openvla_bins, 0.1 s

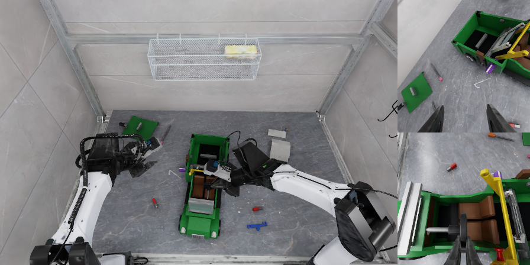R 56 188 829, -71 37 59, 14 -76 64, 8. L -169 84 815, 51 -5 86, 51 82 -25, 54. Camera 899, 0 -63 -78

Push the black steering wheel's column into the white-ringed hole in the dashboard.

128 128 128 128 128 128 0 123 129 131 117 123 123 150
